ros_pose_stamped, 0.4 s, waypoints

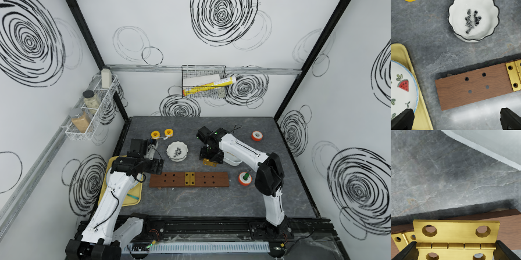R 316 -24 114, 9 4 -99, -19 -98 -6, 77. L 249 262 199, 49 -12 -86, -22 -98 1, 89. Camera -122 74 900, 64 -2 -77, 0 -100 2
right_pose: {position: {x: 0.3156, y: -0.0244, z: 0.1144}, orientation: {x: -0.994, y: 0.095, z: -0.044, w: 0.025}}
right_gripper: {position: 0.0765}
left_pose: {position: {x: 0.2488, y: 0.2617, z: 0.1994}, orientation: {x: 0.959, y: -0.105, z: 0.259, w: 0.035}}
left_gripper: {position: 0.0886}

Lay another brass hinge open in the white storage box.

right_pose: {position: {x: 0.4174, y: -0.0783, z: 0.1225}, orientation: {x: -0.967, y: 0.251, z: -0.051, w: 0.019}}
right_gripper: {position: 0.0713}
left_gripper: {position: 0.0900}
